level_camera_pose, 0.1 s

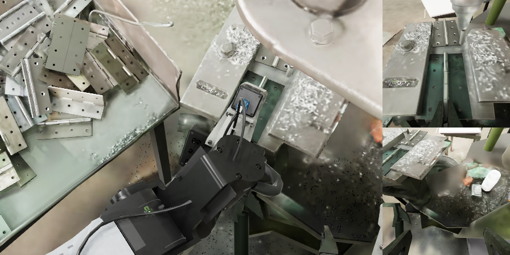R 216 602 92, 10 56 82, 99 -1 -12, 92. L 69 618 248, 38 51 77, 89 2 -45, 7. Camera 1297, 0 93 37, 100 0 0
R554651273510556582599499488092 L517655312538551577589502455007

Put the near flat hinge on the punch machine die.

L523654319540551576588501452000
